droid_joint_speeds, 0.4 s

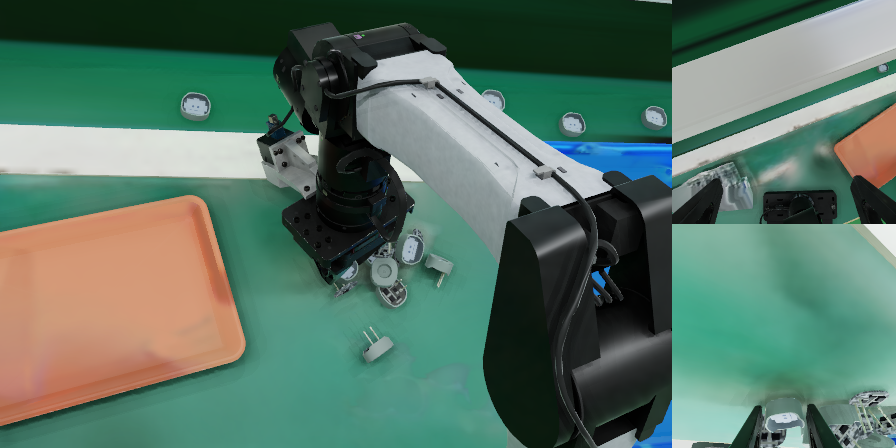R joints 37 124 90 -75 5 -14, 270 -126 16, -21 -26 -94, 78 -63 0, 34. L joints 22 62 90 -92 11 20, 189 353 302, 47 -1 -88, 0 -100 1, 95. Camera 0 1 705, 40 -15 -90, 25 -93 26

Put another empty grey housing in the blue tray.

[0.01, 0.01, 0.00, 0.01, 0.00, 0.00, 0.82, 0.00, 0.00, 0.00, 0.00, 0.00, 0.00, 0.00]
